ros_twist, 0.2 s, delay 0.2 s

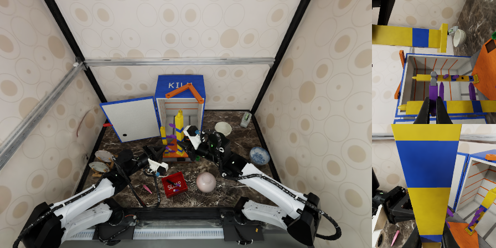R 236 -17 336, 53 83 -18, 84 -54 0, 22. L 254 73 249, 63 -77 -8, -11 1 -99, 9. Camera -145 -36 907, 64 0 -77, -1 -100 0

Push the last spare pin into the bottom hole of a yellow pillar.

right_twist: {linear: {x: 0.000, y: 0.000, z: 0.000}, angular: {x: 0.00, y: 0.00, z: 0.00}}
right_gripper: {position: 0.000}
left_twist: {linear: {x: 0.001, y: -0.002, z: 0.000}, angular: {x: 0.00, y: 0.01, z: -0.01}}
left_gripper: {position: 0.000}
